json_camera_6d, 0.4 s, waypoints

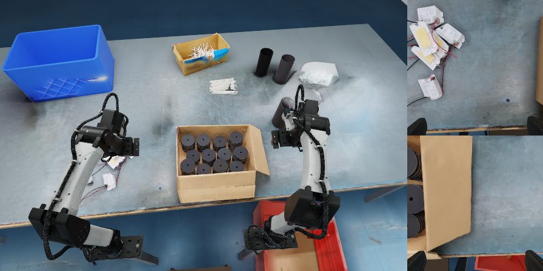R 326 26 885, -2 23 97, 100 -5 3, 94. L -308 59 867, -2 22 97, 100 -5 3, 93. Camera 996, 0 -55 -84
{"right": {"position": [0.326, 0.026, 0.885], "rotation": [-0.057, -0.972, 0.226, 0.998, -0.051, 0.034], "gripper": 0.094}, "left": {"position": [-0.308, 0.059, 0.867], "rotation": [-0.056, -0.973, 0.223, 0.998, -0.050, 0.033], "gripper": 0.093}}

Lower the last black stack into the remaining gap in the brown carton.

{"done": true}
